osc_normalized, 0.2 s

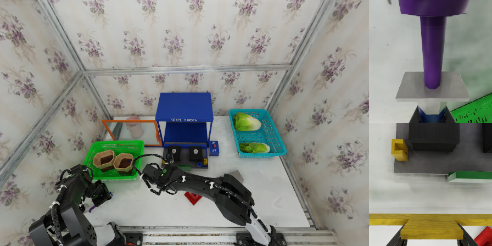R 260 88 78, 48 -2 -87, -1 -100 2, 56. L 181 396 49, 12 -13 -98, 75 66 0, 22. Camera -60 -4 860, 66 2 -75, 0 -100 -3

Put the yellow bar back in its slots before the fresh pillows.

[0.044, -0.031, 0.053, 0.000, 0.001, 0.001, 0.05, 0.000, 0.000, 0.000, 0.000, 0.000, 0.000, 0.70]
